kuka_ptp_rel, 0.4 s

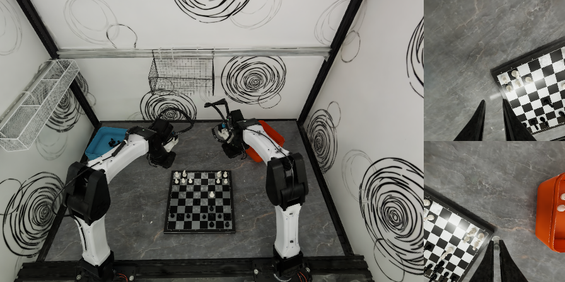R joints 17 118 101 -57 -5 -13, 438 -154 116, 24 18 -95, 52 -86 -3, 8. L joints -25 112 94 -57 0 0, 392 121 119, 23 -10 -97, -43 -90 -1, 28. Camera -135 -55 896, 64 -2 -77, -2 -100 0

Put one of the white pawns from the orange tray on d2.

R: PTP_REL {A1 6.27, A2 -2.56, A3 -5.20, A4 2.95, A5 2.19, A6 5.89}
R: GRIP(4.1)
L: PTP_REL {A1 6.23, A2 0.09, A3 -0.34, A4 1.88, A5 0.93, A6 3.06}
L: GRIP(28.5)
